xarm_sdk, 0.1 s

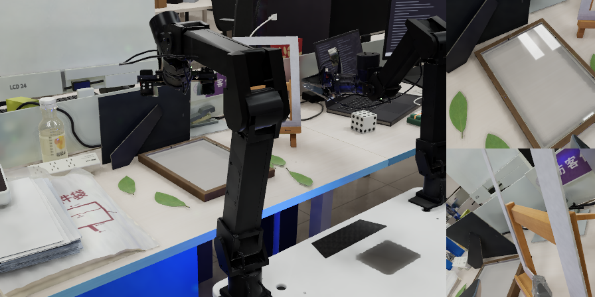R 446 -305 191, 85 53 -7, 36 -67 -65, 34. L 375 189 272, 65 -41 -64, -53 -85 0, 88. Camera -610 830 627, 73 -57 -39, -62 -79 0
right.set_servo_cartesian([445.8, -304.9, 191.2, -96.3, -49.3, -53.4])
right.set_gripper_position(328)
left.set_servo_cartesian([375.5, 188.6, 272.3, -179.7, -50.2, -32.5])
left.set_gripper_position(850)

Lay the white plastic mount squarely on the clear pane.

right.set_servo_cartesian([459.9, -323.8, 198.5, -94.4, -54.4, -49.3])
right.set_gripper_position(333)
left.set_servo_cartesian([375.6, 188.7, 272.0, -179.7, -50.2, -32.5])
